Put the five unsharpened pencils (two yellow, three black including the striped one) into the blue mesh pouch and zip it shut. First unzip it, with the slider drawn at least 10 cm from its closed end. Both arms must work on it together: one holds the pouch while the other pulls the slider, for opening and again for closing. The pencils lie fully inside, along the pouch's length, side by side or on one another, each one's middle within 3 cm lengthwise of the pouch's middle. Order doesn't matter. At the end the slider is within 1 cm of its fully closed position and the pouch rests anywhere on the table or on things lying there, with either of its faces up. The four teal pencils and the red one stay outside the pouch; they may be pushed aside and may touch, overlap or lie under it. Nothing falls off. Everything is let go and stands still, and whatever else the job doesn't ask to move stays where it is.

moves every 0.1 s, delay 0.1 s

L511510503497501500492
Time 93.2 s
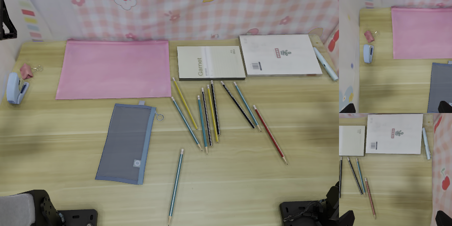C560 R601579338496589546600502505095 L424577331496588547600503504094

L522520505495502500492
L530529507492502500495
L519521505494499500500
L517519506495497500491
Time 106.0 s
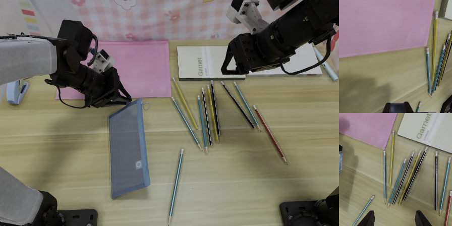C560 R536603334463590524588525541047 L476638337559580512579440512016

R465510498497495505500 L499480507507496485490
R464508499498495506492 L501479508508496485490
R461504500498495507492 L500479507508495484490
R453506499498493508495 L498479505508494482490
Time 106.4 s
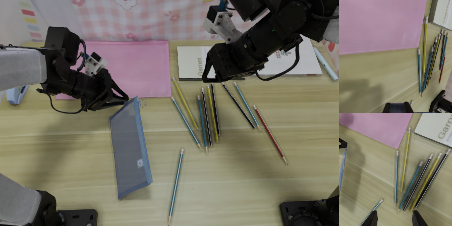C560 R524609333459590518584529545038 L475637336568571518569429516016

R462504500498495507500 L499479507508495485490
R466502500499495507492 L500478508508496486490
R469499500499496507493 L500478508508497487490
R467499500499495507500 L498479507508497487490
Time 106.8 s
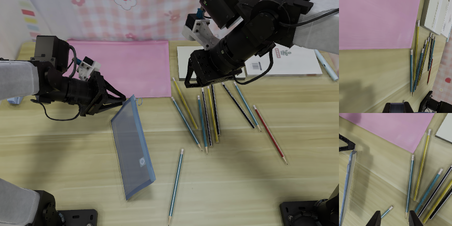C560 R515612333455588513581533549030 L474635336574562524559422519016

R470501499499495506500 L498481507508497488490
R475500500499496505500 L500481506508498490490
R478498500499497504500 L500481506508499491490
R480497500499497504500 L500481507508499492490
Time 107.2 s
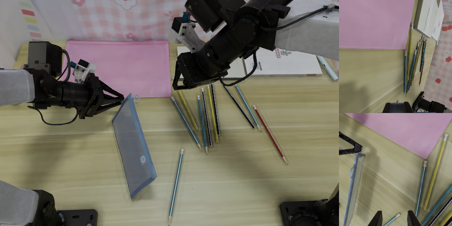C560 R508615333453587511578536551030 L473634336578556527552417521016

R483497499499498504500 L499482507507499493490
R488497499499498503500 L498482505507497490490
R490496499499499503500 L495480504508496487490
R491496499500499503500 L494479503508494484490
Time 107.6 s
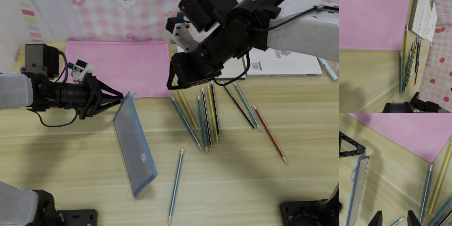C560 R506615333451587510577537552030 L472634336580551531546414522016

R492495499500499503500 L496478506509496486490
R492496499 L499478508509499490490
R493496498 L500478509510501494490
R494497498 L500481508509501496490
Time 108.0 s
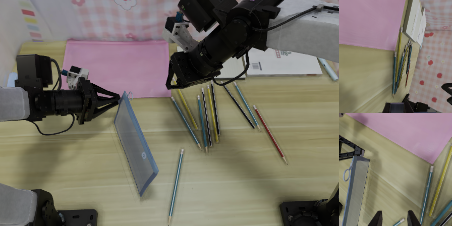C560 R505615333451586510577538552030 L471632335583543535537410523016

R494497498 L499483506508501497490
R494497498 L499485506507501497490
R494497498 L499485505506501497490
R494497498 L499486505506501498490
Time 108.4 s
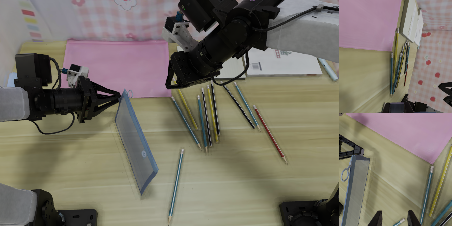C560 R505615333450586510577538552030 L471632336583542536536409522016

R494497498 L499486505506501498490
R496497499 L499486505506501498490
R497498500 L499486505506501498490
R498499501 L499486505506501498490
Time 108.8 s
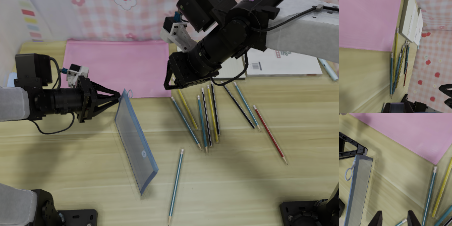C560 R504614332449586509576539553030 L471632336583542536536409522016

R498499501 L499486505506501498490
L499487505506501498490
R499499501 L499489505506501499490
L499492504504500499490
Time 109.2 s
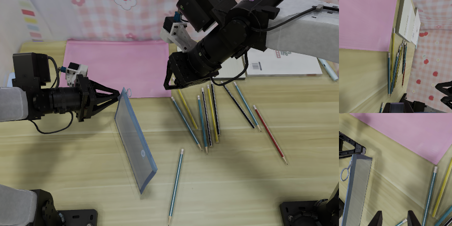C560 R504614332449586509576539552030 L471629336584540536535408520016

L500494504503500500490
L500495504503500500490
L500496503
L500497503
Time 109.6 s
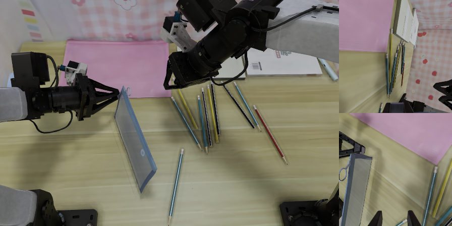C560 R504614332449586509576539552030 L471629336584539537534408518016

L500497502
L500497502
L500497502
L500497502
L500497502
L500497502
R486495497499504499500 L500497502
R472491494499508499500 L500498502
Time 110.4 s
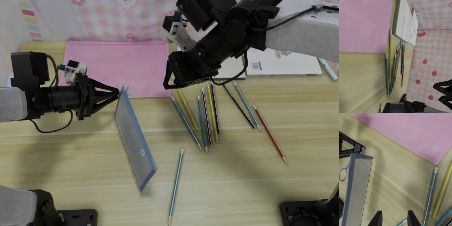C560 R503613332449585509576540552030 L471628337584539537534408518016

R472491493499509498500 L500498501
R474493492498512496500
R478495495497514494500
R481496498498514494500
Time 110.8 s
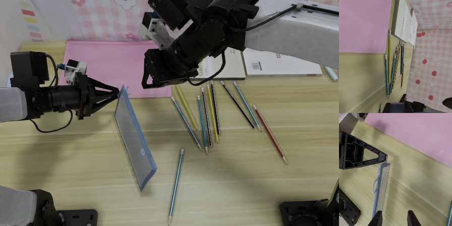C560 R490608329447584511578542547030 L471628337584538537534408517016

R484503496498513494500
R490508496498512493500
R495509500499510494500
R499513501500508495500
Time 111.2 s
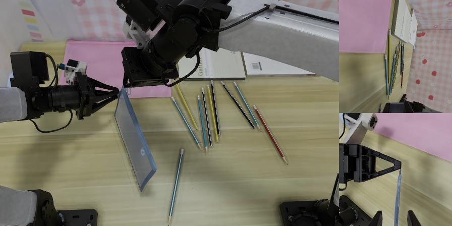C560 R482607327449585514581542540030 L471628337584538537534408517016

R502514502500506495500
R502515503501504496500
R501517503501503496500
R501516503502502497500
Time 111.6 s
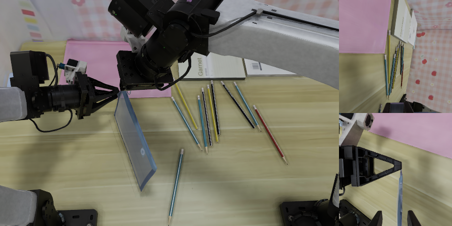C560 R480610327451586514584541536030 L471628337584538538534408517016

R501516502502502497500
R502518501501502496500
R502518501501502496500
R503516502501502496500
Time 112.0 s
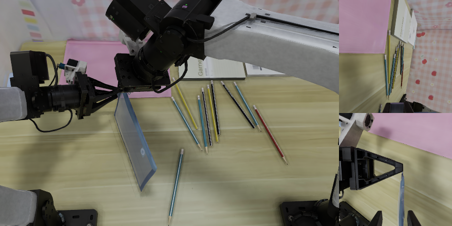C560 R479612327451586515584542535030 L471628337584538538534408517016

R505514502501502496500
R506512502502501496500
R506512502502501496500
R507511502501501496500
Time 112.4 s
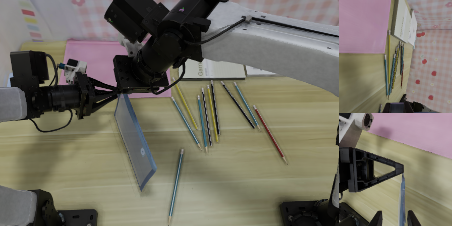C560 R479612327451586515584542535030 L471628337584538538534408517016

R506510502501501496500
R506510501501501496500
R506510501501501496500
R506510502501501496500
R506510501501501496500
R506510501501501496500
R506510502501501496500
R506510501501501496500
R506510501501501496500
R506510501501501496500
R506510502501501496500
R506510501501501496500
R506510501501501496500
R506510501501501496500
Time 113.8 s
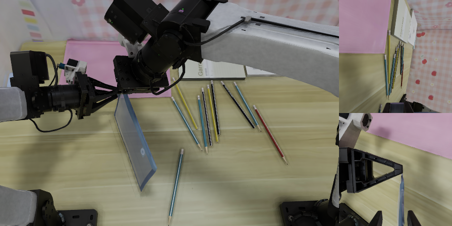C560 R479613327451586515584541535030 L471628337584538538534408517016

R506509501501501496500
R506509500501501496500
R506509500501501496500
R505509500501501497500
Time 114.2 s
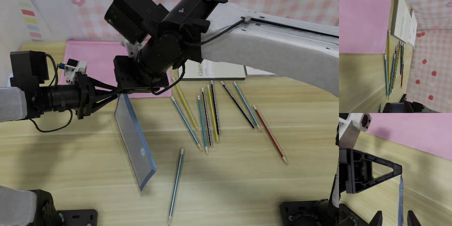C560 R479613327451586516584541535030 L471628337584538538534408517016

R506509500500501497500
R506509501500501497500
R505507501501501497500
R505506501
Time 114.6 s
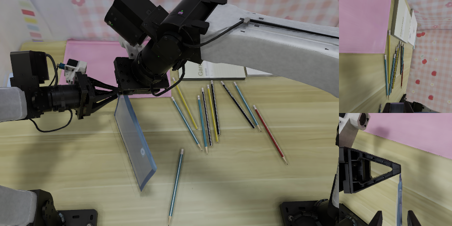C560 R479613327452586516584541535030 L471628337584538538534408517016

R505506501501501497469
R505506501501501497469
R505506501501501497488
R504506501500500498495
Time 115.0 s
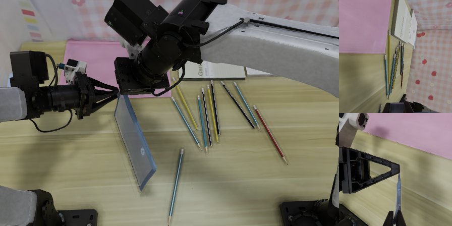C560 R479614327452587516585540535005 L471628337584538538534408517016

R504506501501500498495
R504506501501500498495
R509505488
R514505476
R520503465
R523501457499500497495 L501498500
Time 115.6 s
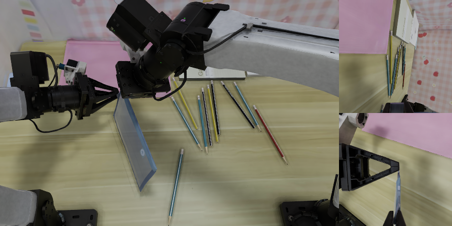C560 R481615324452586518584540536005 L471629337584540538536408516016

R523500456498501497496 L501498501
R524500457498501497496 L501498501
R524500457498501498496 L501498501
R524500457498501498496 L501498501
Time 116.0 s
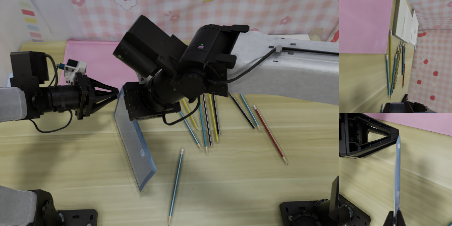C560 R486614311453586519585539536005 L471628337584539538536408516016

R524500457498501498496
R524500457498501498496
R524500459498501498496
R523500462498501498496
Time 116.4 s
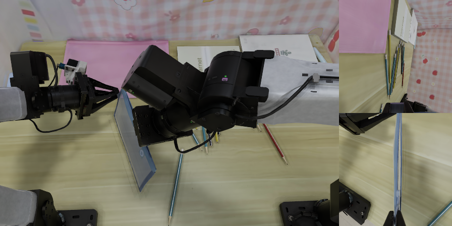C560 R491614300453586519585538536005 L471628337584538537535408516016

R520500470497501498496
R518501474497501498496
R517501478497500498496 L499501501
R516501479498500498496 L499502501
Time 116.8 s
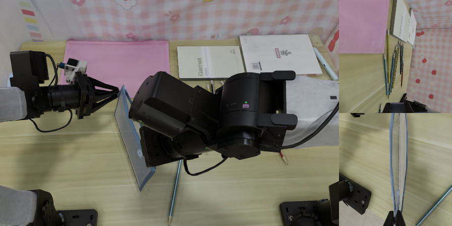C560 R494613292453586519585539535005 L471628337585538537534407515016

R516501480498499498496 L499502500
R514501485498499498496 L499502500
R513501487498499498496 L499502500
R513501487498500498496 L499502500
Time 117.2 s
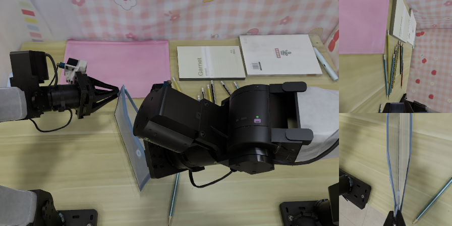C560 R496613288453586519585539535005 L471627337585537537534407515016

R513501485498499498496 L499502500
R514501484498499498496 L499502500
R513501487498499498496 L499502500
R512501489 L500502500
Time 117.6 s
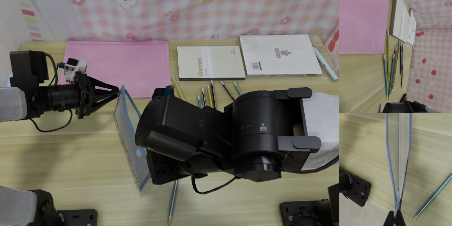C560 R497613286453586519585539535005 L471627337585537537534407515016

R511501492 L499502500
R510501493 L499502500
R510501493 L499502500
R510501493 L500502500
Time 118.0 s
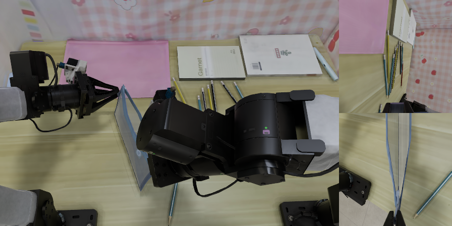C560 R497613285453586519585539535004 L471627337585537537534407515016

R510501493 L499502500
R510501493 L499502500
R509501495 L500502500
R507502497 L500502500
R505503499 L500502499
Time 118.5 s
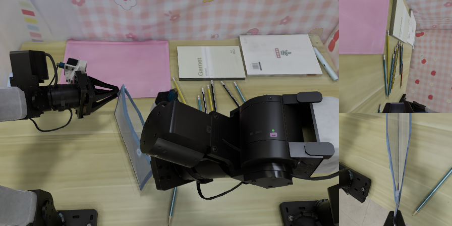C560 R498613284453586518585539535004 L471627337585538538534407516016

R504503499 L500502499
R504503499 L500502499
R504503499 L500502499
R504503499 L500502499
R504503499 L500502499
R504503499 L500502499
R504503499 L500502499
R504503499 L500502499
R503502500
R502501500
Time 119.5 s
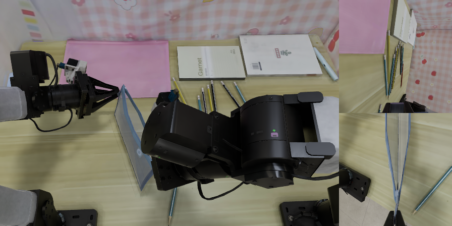C560 R498613284453586518585539535004 L471628337584538538534408517016

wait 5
R501501500500500499519
R501501500500500499519
R500500500500500500514
R493494504501501504500
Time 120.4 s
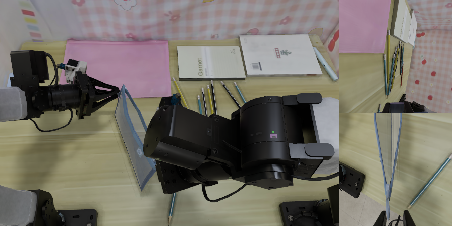C560 R502615282458590515587535535021 L471628337584538537534408517016

R490492505502501505500
R489491506503502506500
R497477506503502506500
R505463506503502506500
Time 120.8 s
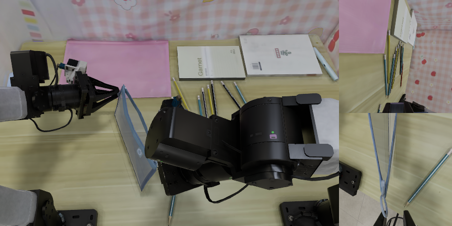C560 R503616282459590514587534535021 L471628337584538537534408517016

R507469520506502505500
R504478534510503504500
R500492541511503502500
R499503548513502500500
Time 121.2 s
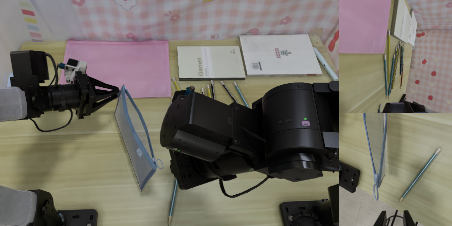C560 R508611284460590515588533535021 L471628337584538538534408517016

R499509550515502499500
R498513554516502499500
R492507545514501501500
R490507547515501501500
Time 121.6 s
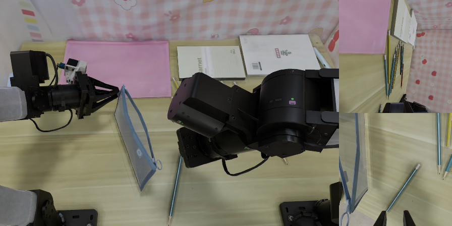C560 R513617296467592522590525535021 L471628337584538538534408517016

R490508550516501500500
R494512556517502499500
R493509548515502500500
R493508548515501500500
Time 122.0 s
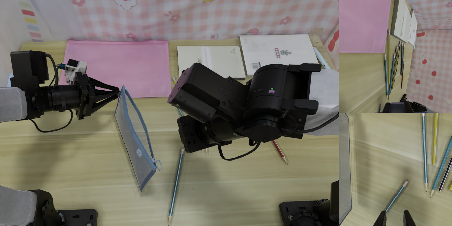C560 R514622306471591529592518536021 L471628337584538537534408517016

R492508551516501500500
R495511558517502499500
R495508549515502499500
R495508549516502499500
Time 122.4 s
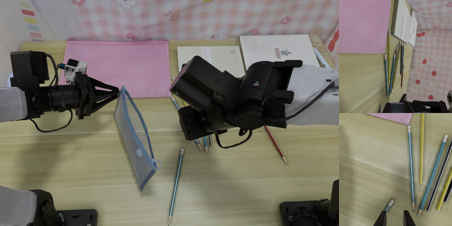C560 R516628316475590535593511536021 L471628337584538537534408517016

R494508552517502499500
R497512558518503498500
R496508548516502499500
R495509542515502500500
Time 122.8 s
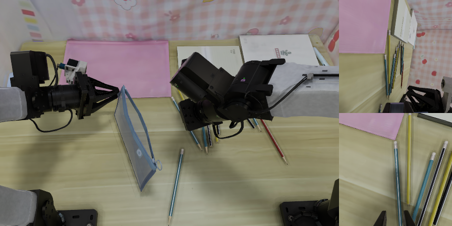C560 R518633325479589541593505536021 L471628337584538538534408517016

R493509537514501501500
R494512537512502501500
R495509533511502501500
R493506528511502503500
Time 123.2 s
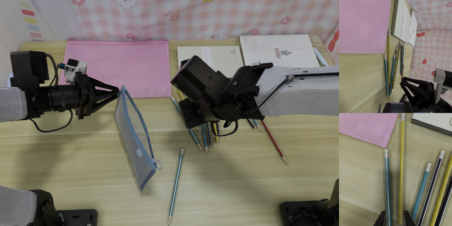C560 R519639331482587545593500537021 L471628337584538538534408517016

R492504525510502503500
R492505523509503503500
R493505522509503503500
R494505522509503503500
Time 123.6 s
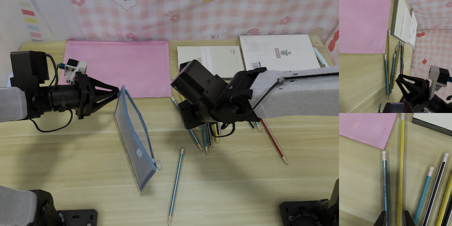C560 R518642331481587546592500538021 L471628337584538538534408517016

R494504521509503503500
R493503522509503503500
R494503522508503502500
R494500521508503502500
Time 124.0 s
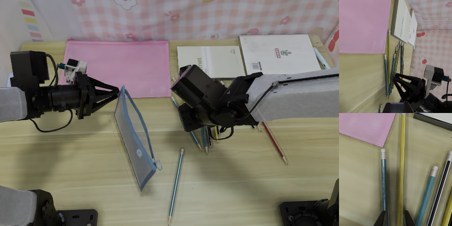C560 R518645331480586546592501538021 L471628337584538538534408517016

R495498521508503502500
R495495521508503503500
R495495521508503502500
R496495520508503502500
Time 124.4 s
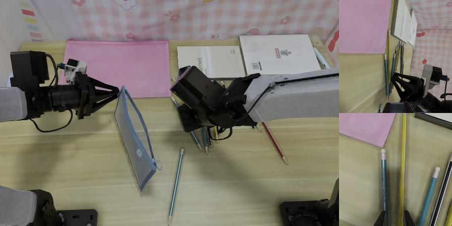C560 R518646332480586546592501538021 L471628337584538538534408517016

R496495520508503502500
R496495520508503502500
R496496520508503502500
R496495519508503502500
R496496519508503502500
R496495519508503502500
R495495520508503502500
R495495520508503502500
R495495520508503502500
R495495520508503502500
R495495520508503502500
R495494518507503502500
R494493514506502503500
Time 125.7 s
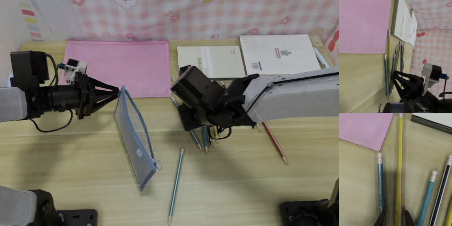C560 R518647334481585550593499536021 L471628337584538538534408517016

R494492509504501503500
R494493507503501503500
R495494505502500502500
R495494505
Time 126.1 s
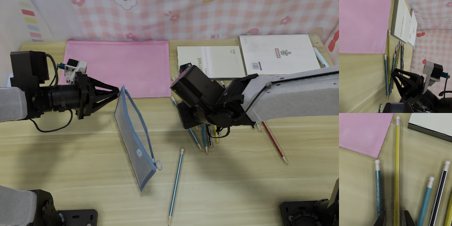C560 R518646336481584551593499536021 L471628337584538538534408517016

R495495505
R495495505
R495495505
R497497504
R498500503502501502500
R500502501
R501504500
R503507498
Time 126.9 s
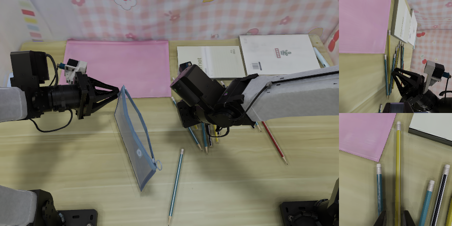C560 R517646336480583553593500536021 L471628337584538538534408517016

R504508497
R504509497
R503510498
R501510499
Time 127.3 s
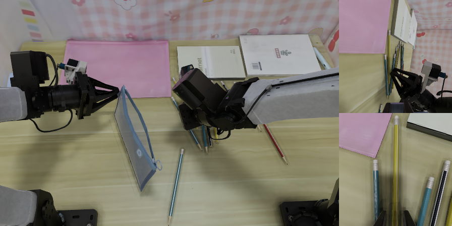C560 R518648336480583553593499536021 L471628337584538538534408517016

R500510500
R500510499
R501510499
R501510499
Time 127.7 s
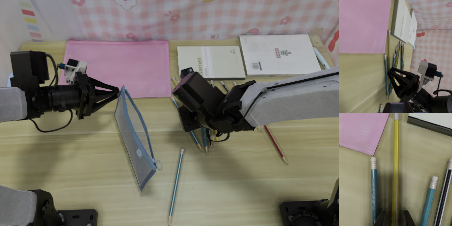C560 R518650336480582553593500536021 L471628337584538538534408517016

R501512499
R503515497
R500500500500500500500
R500500500500500500500
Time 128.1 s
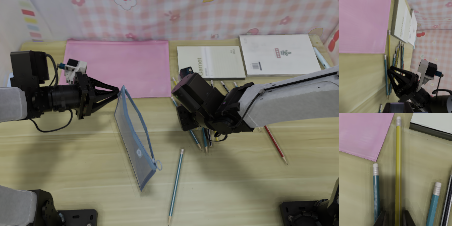C560 R517650337478580555594501535021 L471628337584538538534408517016

hold
hold
R502500500499500499493
R504501500499500499493
R504501500499500500481
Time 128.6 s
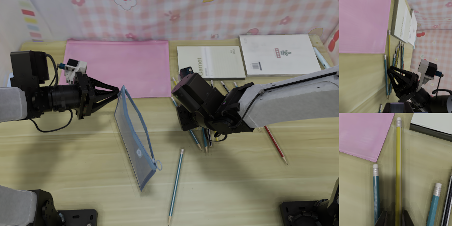C560 R517650337478580555594501535017 L471628337584538538534408517016

R504501500499500500485
R502500499499500500494
R501501497499499500494
R501501497499499500494
